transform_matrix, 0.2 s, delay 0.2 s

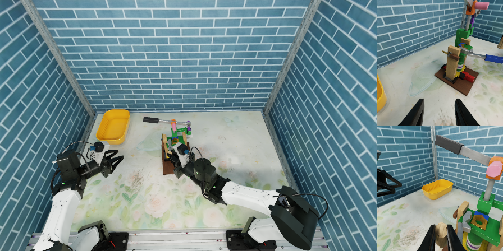R 276 20 245, 69 72 -8, 72 -69 -2, 16. L 288 246 225, 68 -68 -27, -70 -71 1, 40. Camera -126 -45 914, 64 -1 -77, -2 -100 0
right matrix: 0.072 0.721 0.689 0.276 0.044 -0.692 0.720 0.020 0.996 -0.022 -0.082 0.245; gripper: 0.016
left matrix: 0.200 -0.703 0.683 0.288 -0.179 -0.711 -0.680 0.246 0.963 0.014 -0.268 0.225; gripper: 0.040

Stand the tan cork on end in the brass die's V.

right matrix: 0.047 0.739 0.672 0.312 0.063 -0.673 0.737 -0.026 0.997 0.008 -0.078 0.235; gripper: 0.014
left matrix: 0.200 -0.703 0.683 0.288 -0.178 -0.711 -0.680 0.245 0.963 0.014 -0.268 0.225; gripper: 0.041
